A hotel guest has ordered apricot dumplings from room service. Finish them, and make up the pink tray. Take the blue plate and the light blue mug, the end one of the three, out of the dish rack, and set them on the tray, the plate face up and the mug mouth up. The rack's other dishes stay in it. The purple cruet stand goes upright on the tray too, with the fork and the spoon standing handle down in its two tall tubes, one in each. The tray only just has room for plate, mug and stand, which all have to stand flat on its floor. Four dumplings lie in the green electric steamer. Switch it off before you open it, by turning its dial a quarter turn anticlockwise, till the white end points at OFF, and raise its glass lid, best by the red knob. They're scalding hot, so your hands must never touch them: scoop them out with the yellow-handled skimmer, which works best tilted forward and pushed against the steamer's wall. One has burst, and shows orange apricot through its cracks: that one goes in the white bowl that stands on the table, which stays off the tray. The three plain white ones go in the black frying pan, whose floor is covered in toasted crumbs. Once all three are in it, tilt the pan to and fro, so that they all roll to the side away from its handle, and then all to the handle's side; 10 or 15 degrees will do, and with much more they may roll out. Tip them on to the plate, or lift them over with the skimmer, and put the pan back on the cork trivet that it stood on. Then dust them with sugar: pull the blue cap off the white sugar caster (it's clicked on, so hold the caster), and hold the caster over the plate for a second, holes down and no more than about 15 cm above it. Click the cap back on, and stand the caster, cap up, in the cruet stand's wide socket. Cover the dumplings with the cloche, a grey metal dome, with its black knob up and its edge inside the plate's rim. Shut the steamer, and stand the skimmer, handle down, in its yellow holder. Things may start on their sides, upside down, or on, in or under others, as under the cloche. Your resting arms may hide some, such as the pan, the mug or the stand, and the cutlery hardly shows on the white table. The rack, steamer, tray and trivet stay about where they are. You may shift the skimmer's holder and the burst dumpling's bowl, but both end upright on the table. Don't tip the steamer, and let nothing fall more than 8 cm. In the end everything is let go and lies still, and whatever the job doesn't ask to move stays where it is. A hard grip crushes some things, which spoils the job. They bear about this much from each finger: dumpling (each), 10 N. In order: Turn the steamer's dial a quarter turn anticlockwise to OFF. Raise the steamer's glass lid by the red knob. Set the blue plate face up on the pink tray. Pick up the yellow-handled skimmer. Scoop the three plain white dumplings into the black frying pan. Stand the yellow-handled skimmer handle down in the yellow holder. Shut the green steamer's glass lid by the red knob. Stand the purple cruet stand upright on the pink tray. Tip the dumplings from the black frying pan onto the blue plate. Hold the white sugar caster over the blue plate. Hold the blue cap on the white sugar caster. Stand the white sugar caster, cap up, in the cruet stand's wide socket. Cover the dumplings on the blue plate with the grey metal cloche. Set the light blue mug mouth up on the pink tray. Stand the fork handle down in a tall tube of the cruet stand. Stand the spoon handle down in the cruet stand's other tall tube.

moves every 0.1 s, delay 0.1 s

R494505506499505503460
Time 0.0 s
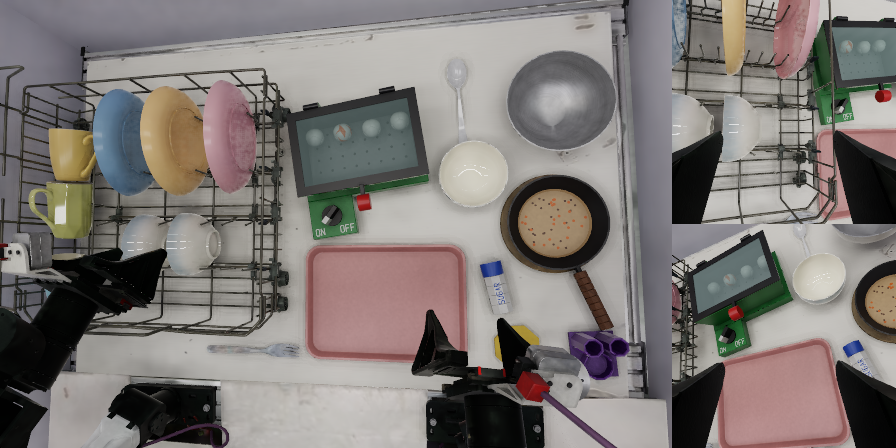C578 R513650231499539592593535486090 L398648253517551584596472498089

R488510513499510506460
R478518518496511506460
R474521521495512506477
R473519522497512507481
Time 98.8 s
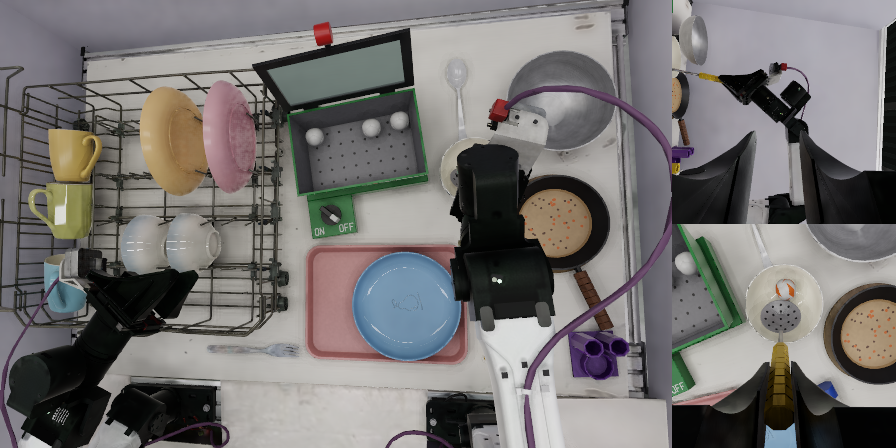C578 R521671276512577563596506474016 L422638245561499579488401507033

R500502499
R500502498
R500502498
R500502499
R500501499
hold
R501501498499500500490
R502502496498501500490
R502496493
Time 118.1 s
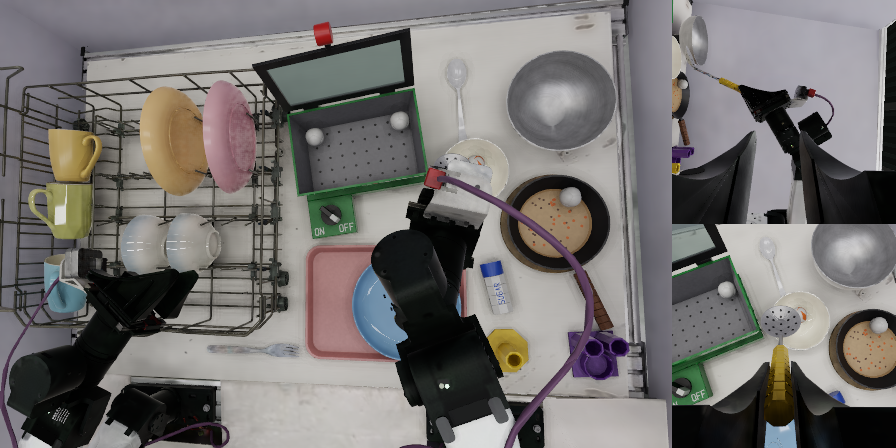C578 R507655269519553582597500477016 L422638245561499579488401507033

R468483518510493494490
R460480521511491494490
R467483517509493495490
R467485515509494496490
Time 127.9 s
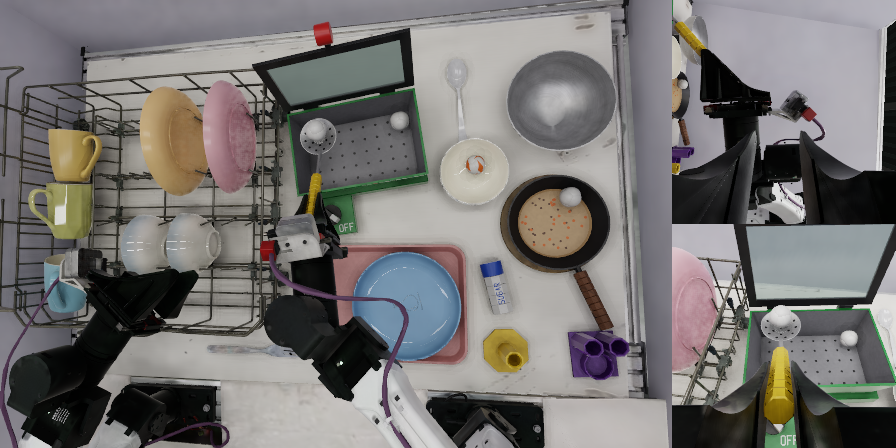C578 R460662273488513598599501512016 L422638245561499579488401507033

R501505500
R501505500
R501504500
R501504500
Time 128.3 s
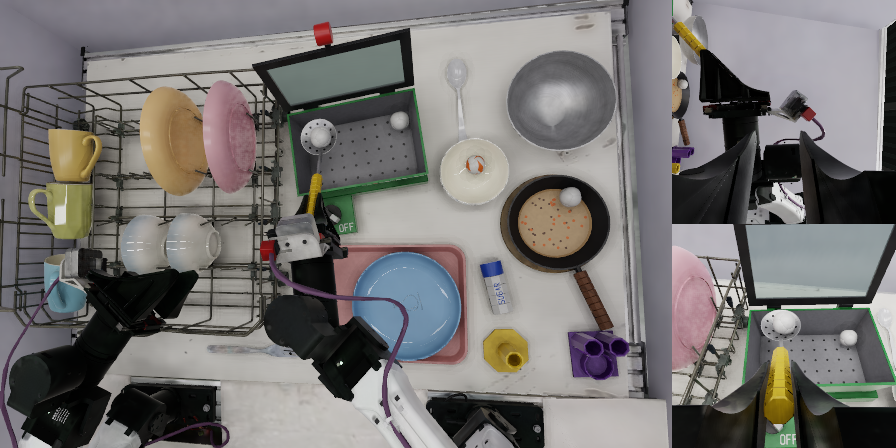C578 R460663273488513598599500512016 L422638245561499579488401507033

R501504500
R501504500
R501503500
R500504500
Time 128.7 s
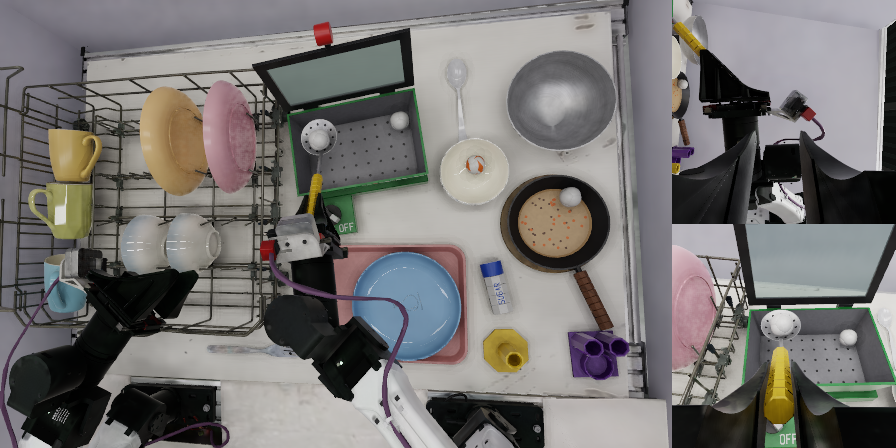C578 R460663273488514598599500512016 L422638245561499579488401507033

R500503500
R500503500
R514504495499504498490
R528504490498509496490
R541499485498512496490
R548490482499515497490
R546486483500514499490
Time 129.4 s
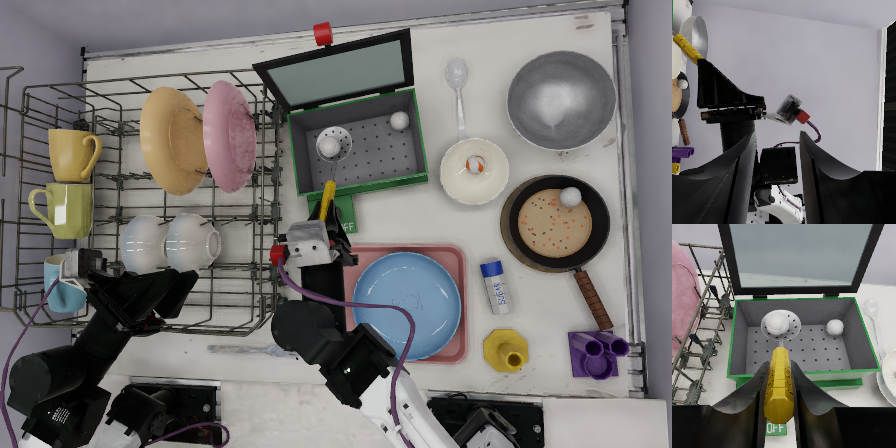C578 R466664270493516599600497507016 L422638245561499579488401507033

R548487484500515499490
R549492484500515498490
R546496485499514498490
R547496484499514498490
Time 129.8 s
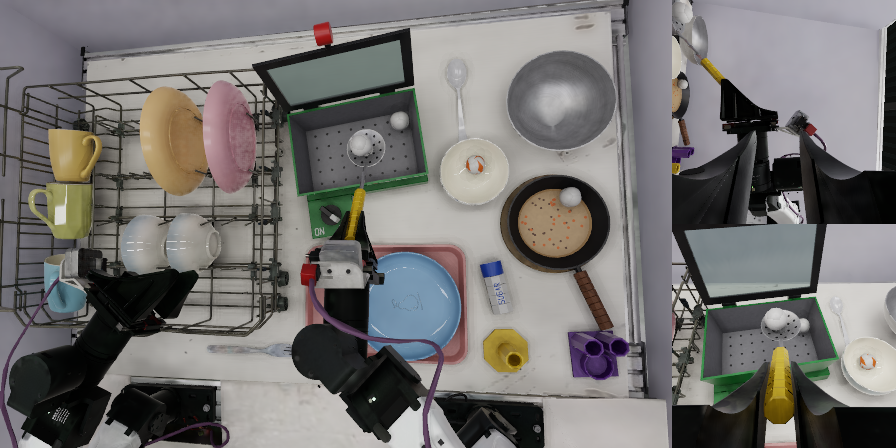C578 R480657264506513599600499494016 L422638245561499579488401507033

R547496483499514498490
R543499485499513498490
R544503484499514498490
R546507483499514498490
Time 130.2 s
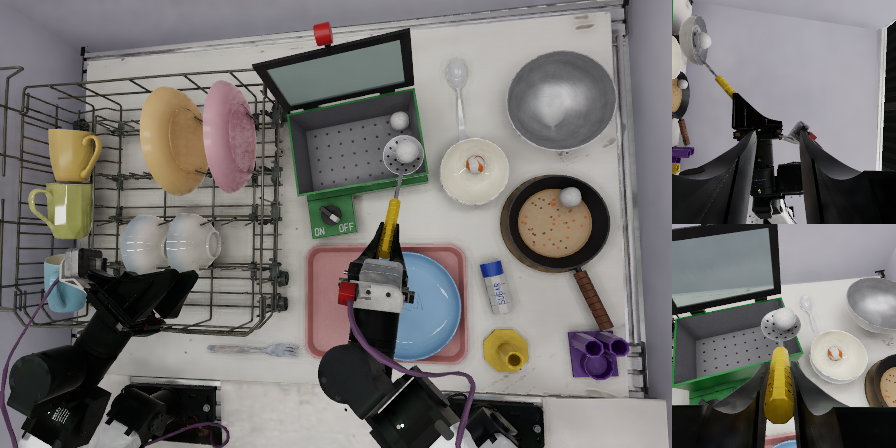C578 R491653259516512598599501484016 L422638245561499579488401507033

R540509485499512497490
R542511485499513498490
R542513485500513498490
R536515487499511498490
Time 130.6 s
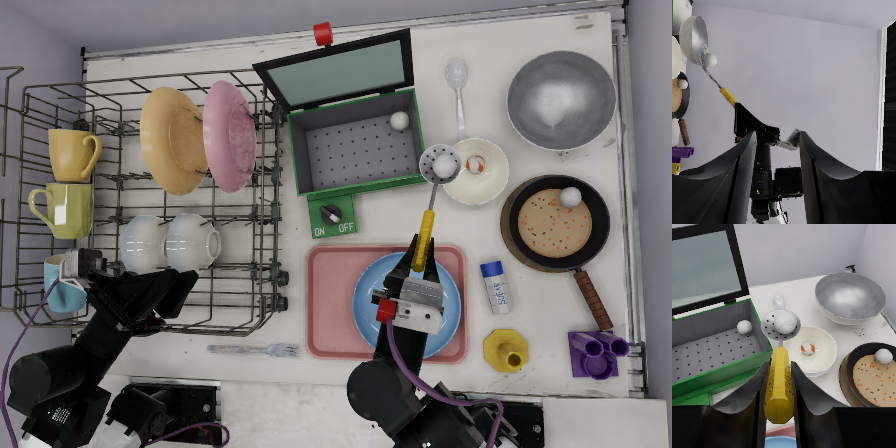C578 R503655255526511596596502474016 L422638245561499579488401507033

R537519486499512498490
R537519486499511498490
R534521487499511498490
R536523487499511498490
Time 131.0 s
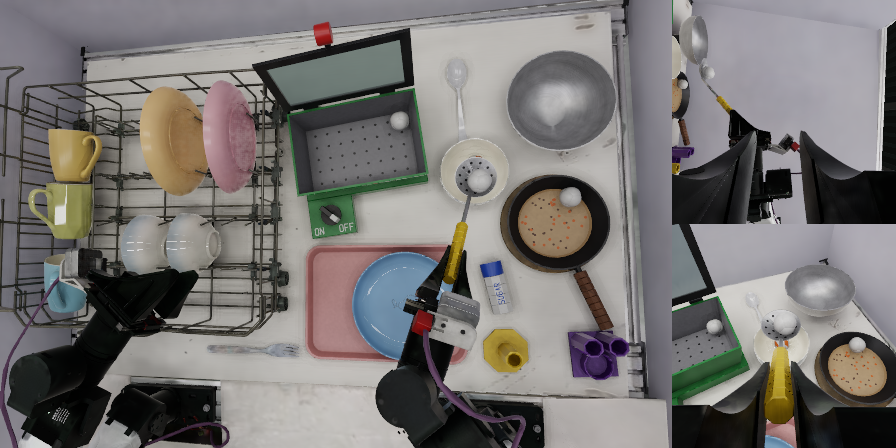C578 R514660250535510593593501464016 L422638245561499579488401507033

R535524487499510499490
R533524488499510499490
R532525488499509499490
R529527489498507499490
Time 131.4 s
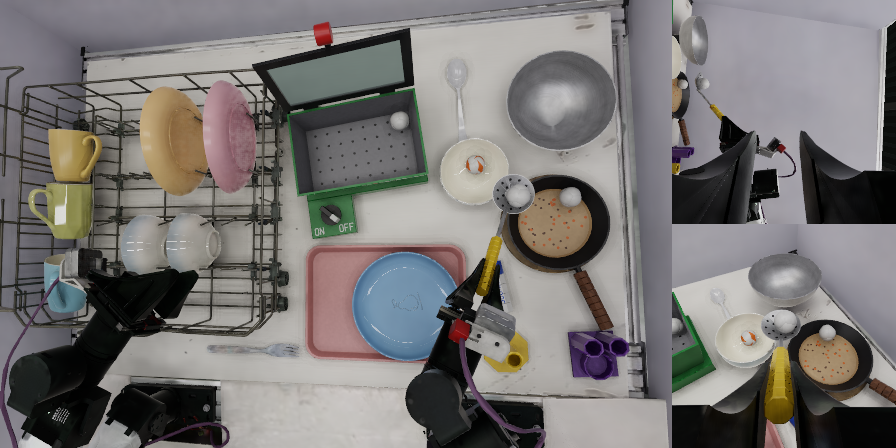C578 R525667246545510589589501455016 L422638245561499579488401507033

R529530489497507499490
R529532489495506501490
R527533490493505502490
R519527494493502502490
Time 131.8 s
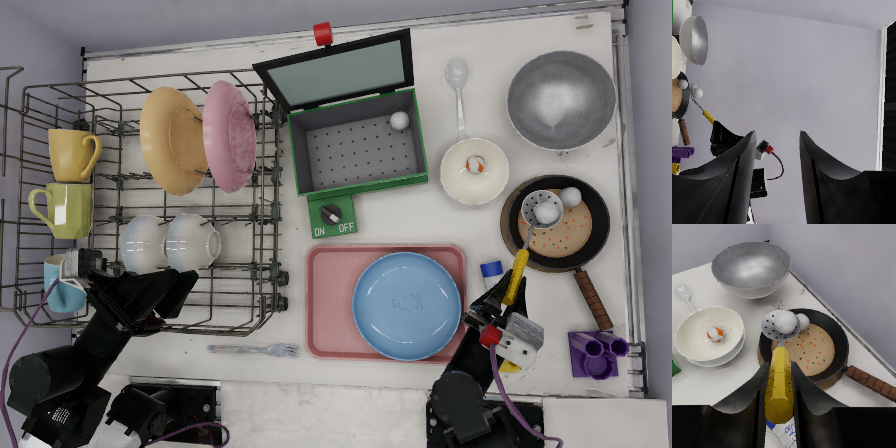C578 R534674242552512584585501447016 L422638245561499579488401507033

R512522499489500504490
R507516504487498507490
R506510508485498509490
R507500511486498511490
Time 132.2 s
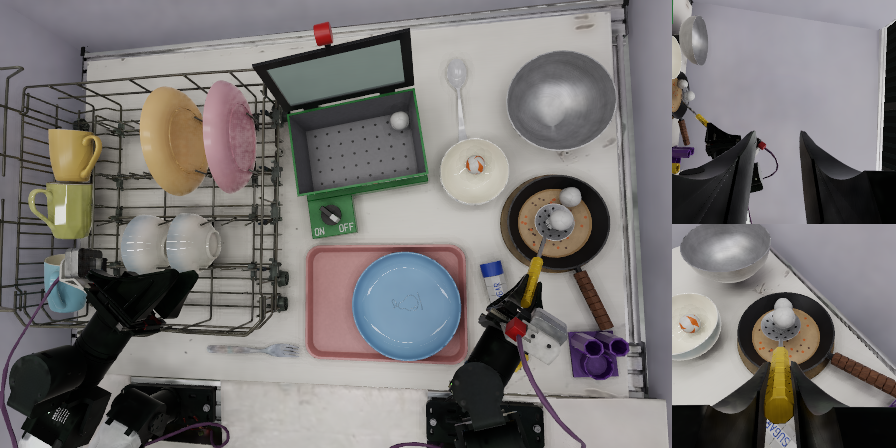C578 R541681241555524580582499443016 L422638245561499579488401507033

R505496514487498512490
R506497514486498513490
R505498513486498512490
R505496512487497512490
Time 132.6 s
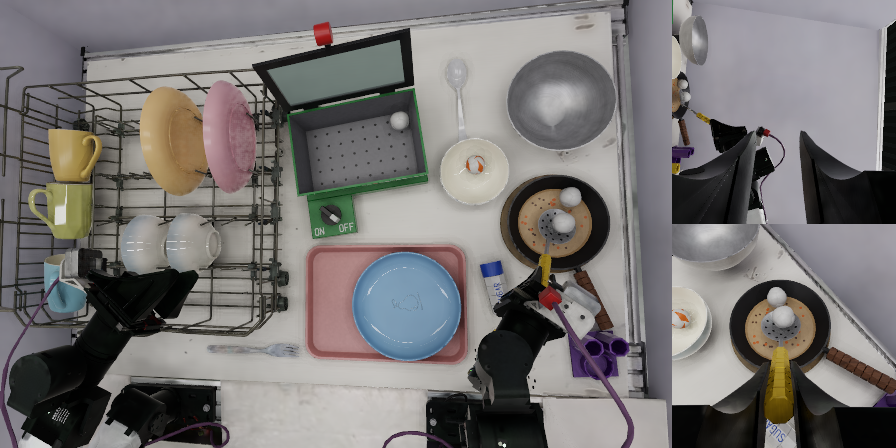C578 R545680245553541574581501441016 L422638245561499579488401507033

R504494511488497511490
R505491512490497511490
R505490513490498510490
R505492513489498510490
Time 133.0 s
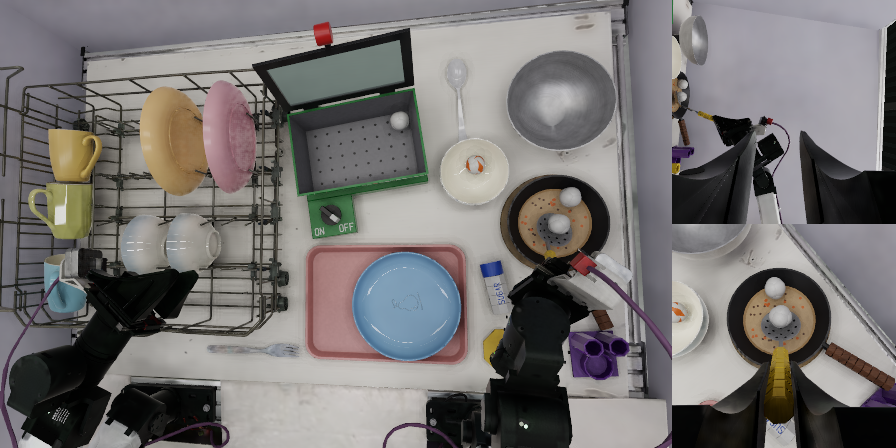C578 R548678248548554569581503441016 L422638245561499579488401507033

R506493512489498510490
R507493512490498509490
R504495508493498507490
R503495507494498505490
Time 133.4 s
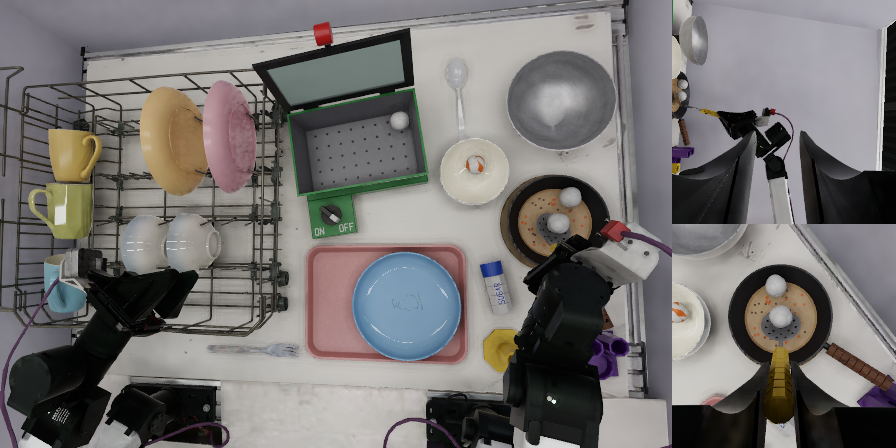C578 R551676252543565563580504440016 L422638245561499579488401507033

R503495507495499504490
R506492509496500504490
R507492509497500503490
R506492508
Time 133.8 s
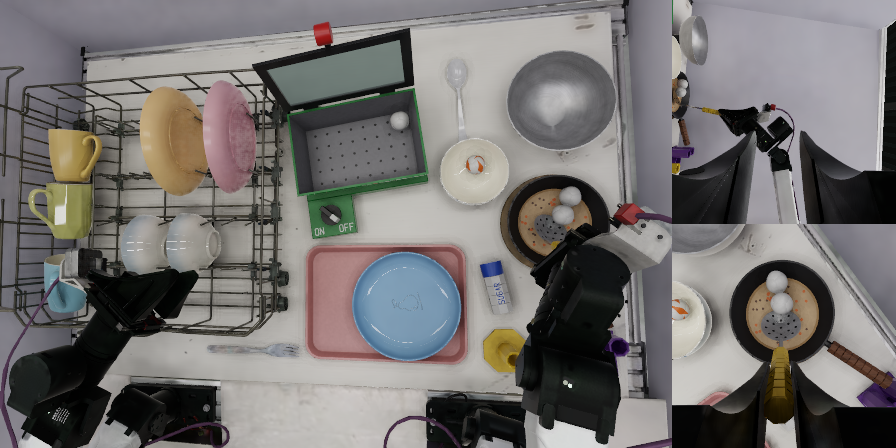C578 R552676253540569560580505440016 L422638245561499579488401507033

R506492508
R506492509499500501490
R505494507
R504495505
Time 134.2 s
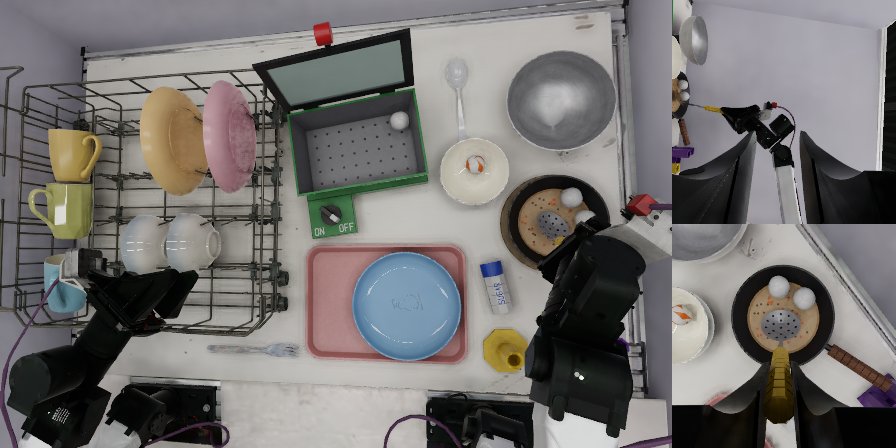C578 R554675255540570559579506440016 L422638245561499579488401507033

R502496503
R502496502
R502496503
R502495503
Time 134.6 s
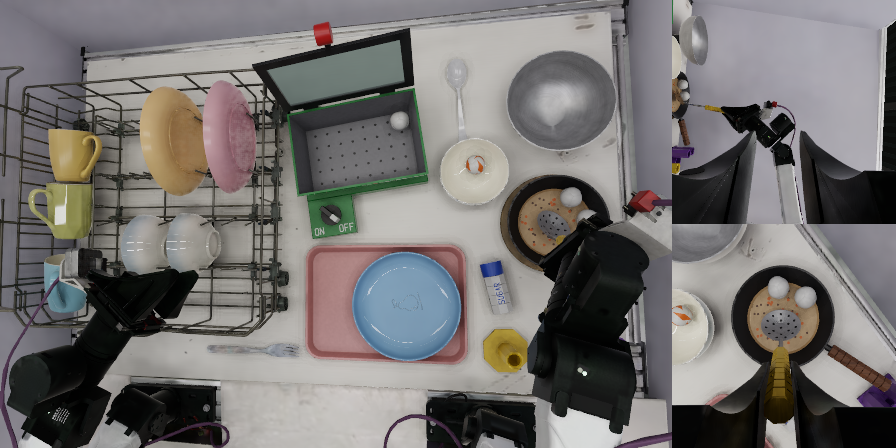C578 R554675255539571559579506440016 L422638245561499579488401507033

R502496503
R501498501
hold
hold
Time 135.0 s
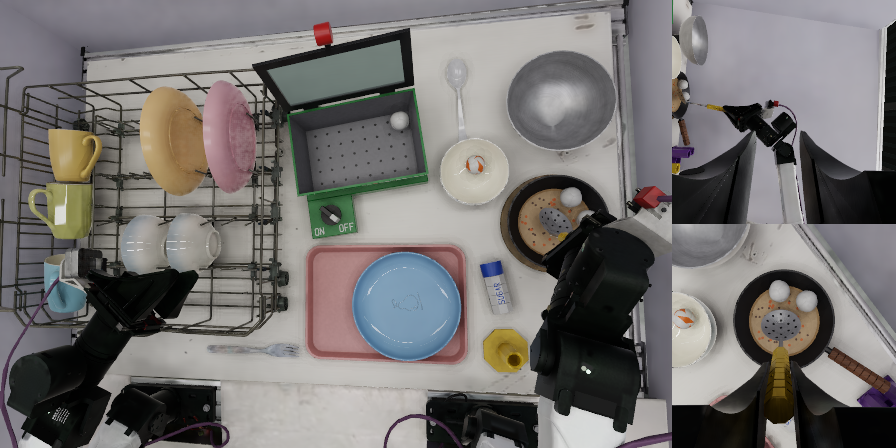C578 R554673256539571559579506440016 L422638245561499579488401507033

hold
R501501499499500500490
R501502497498500500490
R499497494498501499490
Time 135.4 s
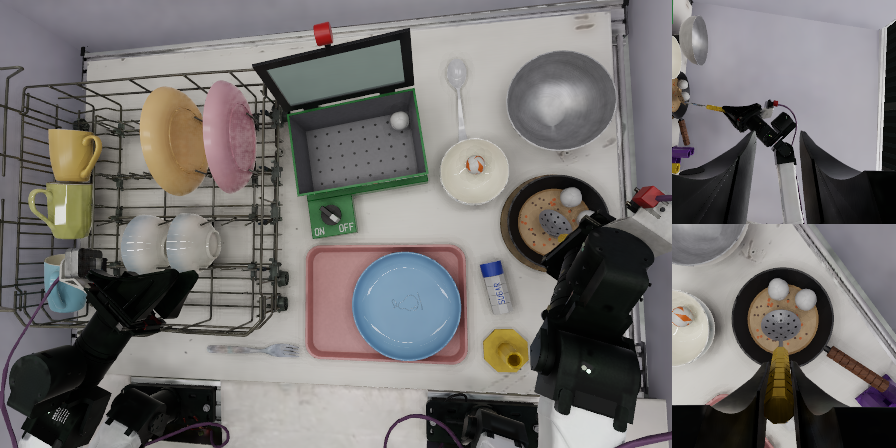C578 R554674256539571558580505440016 L422638245561499579488401507033

R497491490
R494478490502501497490
R492467489506501495490
R483459497511498494490
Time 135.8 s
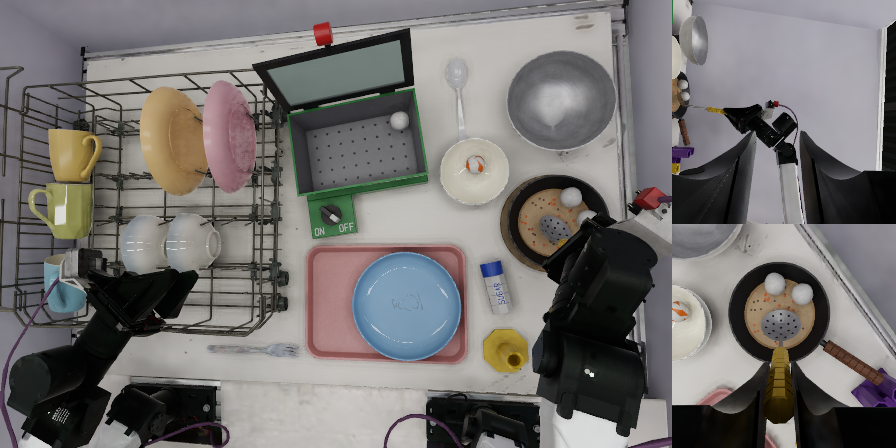C578 R554672254539572557580504440016 L422638245561499579488401507033

R474455505515494494490
R467465514514490495490
R463475518512488496490
R462481522511488497490
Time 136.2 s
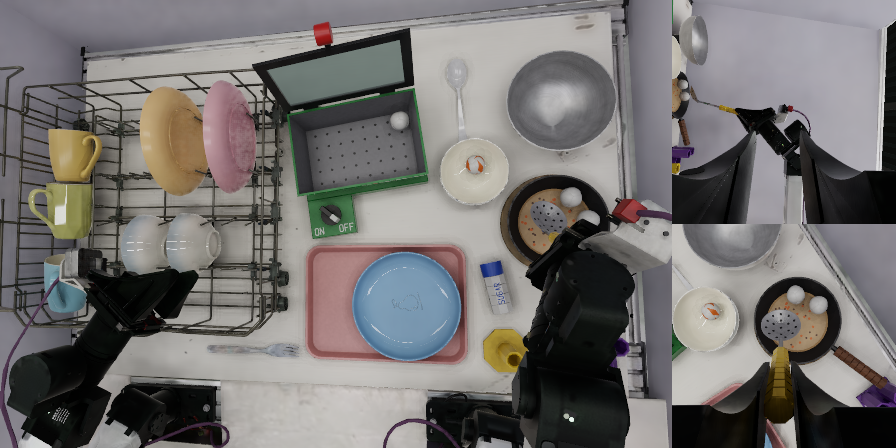C578 R544661256535563569586507450016 L422638245561499579488401507033

R462480524512487497490
R462479525513487497490
R462479526514487497490
R461479527514486497490
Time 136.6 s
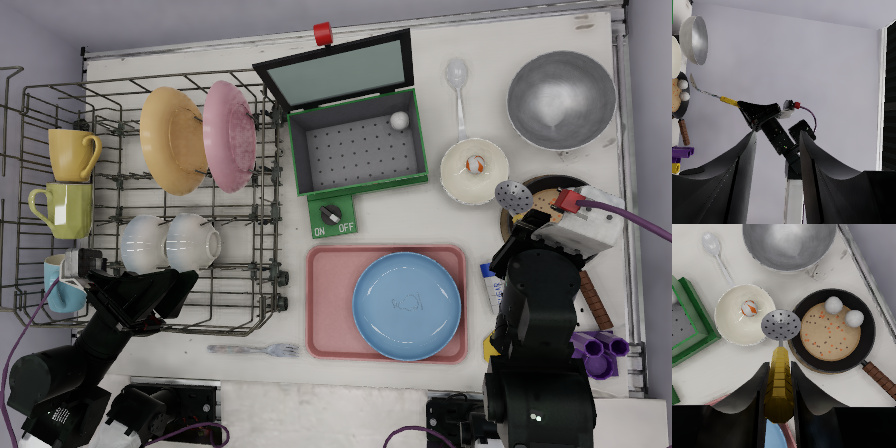C578 R531657262524557579593509465016 L422638245561499579488401507033

R460480528513486497490
R461482528513486498490
R458482527514486498490
R456480527515485499490
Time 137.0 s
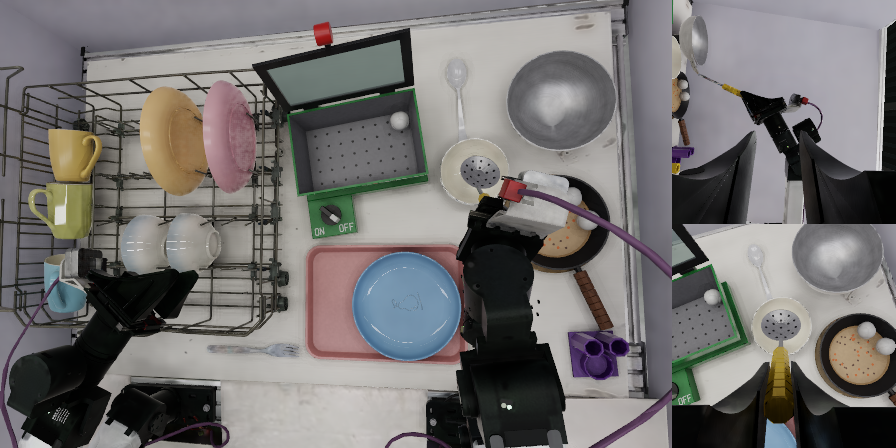C578 R520655269513550586598509480016 L422638245561499579488401507033

R455480526516484500490
R453491520514484501490
R452501515513484501490
R449511509512483502490
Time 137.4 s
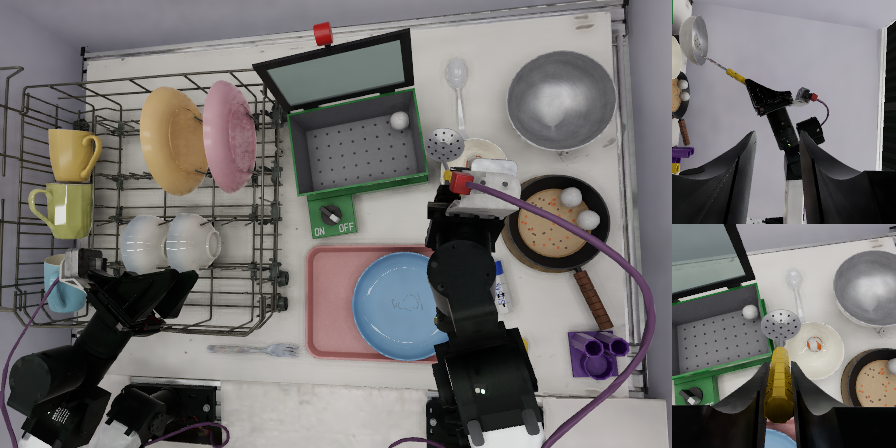C578 R507651275500539592599509496016 L422638245561499579488401507033

R459513506509487502490
R467520505503489502490
R472526505498490503490
R475531503495490503490
